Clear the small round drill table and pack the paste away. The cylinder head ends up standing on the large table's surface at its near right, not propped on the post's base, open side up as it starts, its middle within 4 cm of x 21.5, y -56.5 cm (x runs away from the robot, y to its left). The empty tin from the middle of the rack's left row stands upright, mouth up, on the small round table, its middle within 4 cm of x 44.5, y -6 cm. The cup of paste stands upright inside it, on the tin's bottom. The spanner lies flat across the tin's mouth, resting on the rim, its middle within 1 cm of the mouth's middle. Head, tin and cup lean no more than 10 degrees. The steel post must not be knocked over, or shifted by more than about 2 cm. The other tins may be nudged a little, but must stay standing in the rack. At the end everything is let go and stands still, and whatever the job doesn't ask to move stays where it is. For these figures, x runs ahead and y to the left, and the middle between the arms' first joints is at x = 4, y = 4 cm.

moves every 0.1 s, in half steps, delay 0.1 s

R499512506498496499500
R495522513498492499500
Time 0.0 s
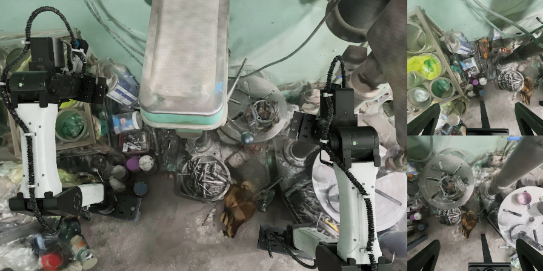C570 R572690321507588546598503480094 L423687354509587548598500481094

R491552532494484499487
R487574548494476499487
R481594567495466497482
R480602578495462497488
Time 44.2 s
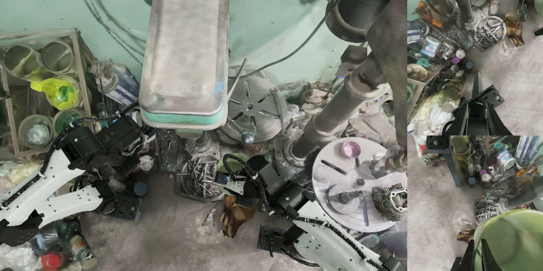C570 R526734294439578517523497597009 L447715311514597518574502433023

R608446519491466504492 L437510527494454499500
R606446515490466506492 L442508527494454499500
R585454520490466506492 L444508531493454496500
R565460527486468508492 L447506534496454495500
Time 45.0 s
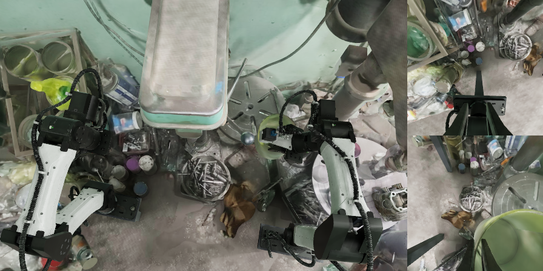C570 R554725324441580511511495599009 L425716322501598520599502487023

R460492576490494513492 L502492526508492490500
R444496572495496513492 L509490521508496490500
R428498563497496514492 L511492517507500492500
R427498562498500512492 L512492516507502492500
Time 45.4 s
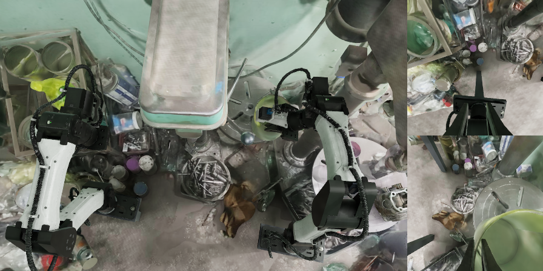C570 R549725338440579510507493599009 L424716324500598520600502491023

R441496549496502511492 L512492516507502492500
R455496537496504511493 L513492514507502492500
R472496514492504510492 L511494513506502494500
R483496502490502510493 L509496509
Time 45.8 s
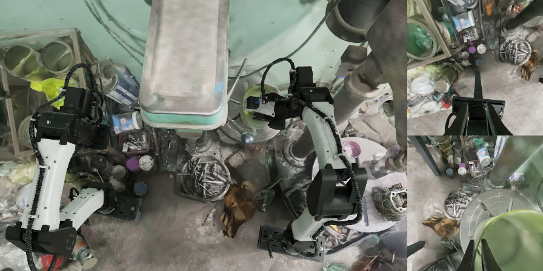C570 R543726346439578514508489599009 L425715325502598522600500491023

R485498494488500509492 L504498505
R486498492489500508493
R485498490488500509493
R485498490489500508492
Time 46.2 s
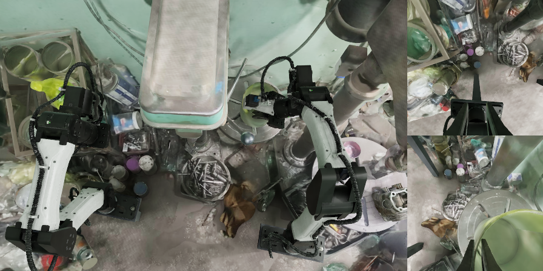C570 R542725347439578514509489599009 L426715326504597523600499490023

R487498490489498508492
R491500488490498506492
R493500487493498505493
R498502487493500501492
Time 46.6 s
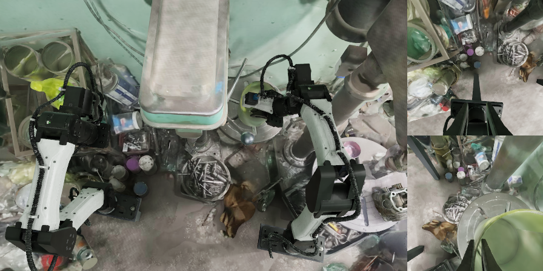C570 R541725347436576512509491599009 L426715326504597523600499490023

R500502488
R499502493
R502502497
hold
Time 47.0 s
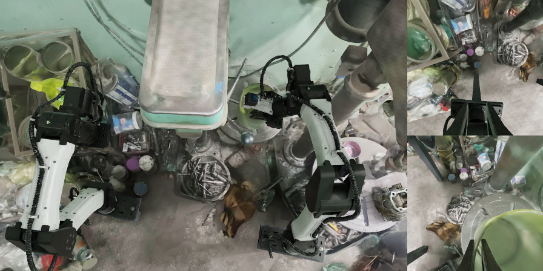C570 R540725346436576510509494599009 L426715326504597523600499490023

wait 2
R502504501
R502510501498500499492
R502522501496500500492
R503534499492500498492
R503544499489500499493
R503550499488500498492
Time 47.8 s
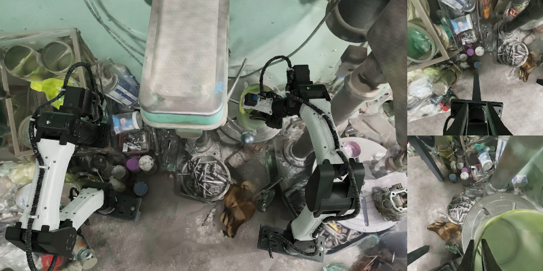C570 R540727346436576508509496600009 L426715326504597523600499490023

R503546499489500499492
R504540497491500500492
R502530497
R503524495
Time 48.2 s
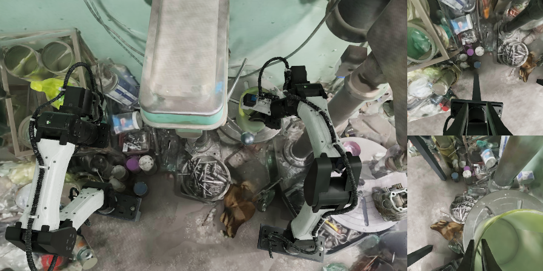C570 R540731346436577505509500600009 L426715326504597523600499490023

R503522495497500498529
R503520495497500498529
R503520495498500499521
R502520497
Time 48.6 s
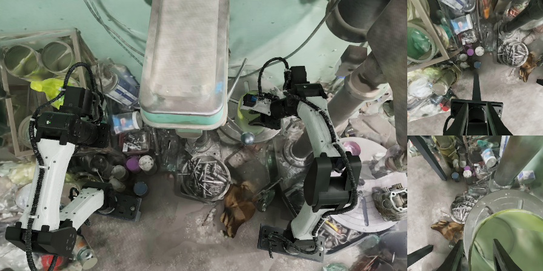C570 R540731346436577505509501600037 L426715326504597523600499490023

R504518497
R502510501
R503500502
R504492500503500499500
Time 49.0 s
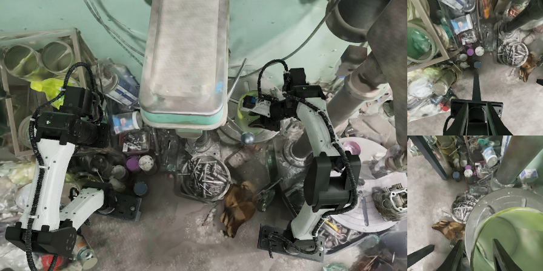C570 R540733345436577504509501600037 L426715326504597523600499490023

R506472501509502500500
R509452500513502501500
R510434499518502501500
R510418499525502500500
R512416500525502500500
R513426501522504501500
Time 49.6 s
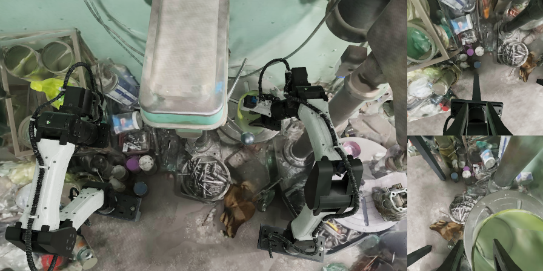C570 R540727345436576509509495600037 L426715326504597523600499490023

R512446502516502500500
R510460503512502500500
R508464502509502500500
R507464504509502500500
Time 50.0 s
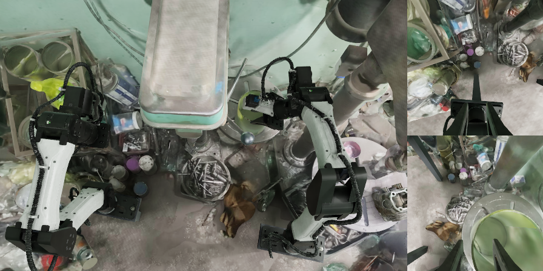C570 R541725345436576512510493599037 L426715326504597523600499490023

R507464504509502500500
R507464504509502500500
R506466501509500500500
R504472497507500499500
R500484496
R500498496
